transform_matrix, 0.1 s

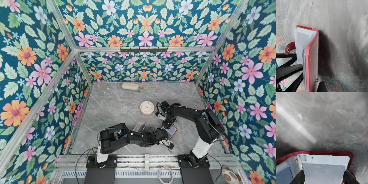R 246 -176 27, -6 -5 -100, 76 -65 -1, 55. L 176 -121 41, 47 -54 -70, -55 45 -70, 0. Camera -110 62 911, 62 0 -78, 0 -100 0
right matrix: 0.643 0.764 -0.059 0.246 0.762 -0.645 -0.051 -0.176 -0.077 -0.012 -0.997 0.027; gripper: 0.055
left matrix: -0.693 -0.551 0.465 0.176 -0.716 0.447 -0.536 -0.121 0.087 -0.705 -0.704 0.041; gripper: 0.000

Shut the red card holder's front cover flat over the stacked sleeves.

right matrix: 0.632 0.775 0.001 0.250 0.775 -0.632 0.002 -0.169 0.002 0.000 -1.000 0.052; gripper: 0.014
left matrix: -0.693 -0.551 0.466 0.176 -0.716 0.446 -0.537 -0.121 0.088 -0.705 -0.704 0.041
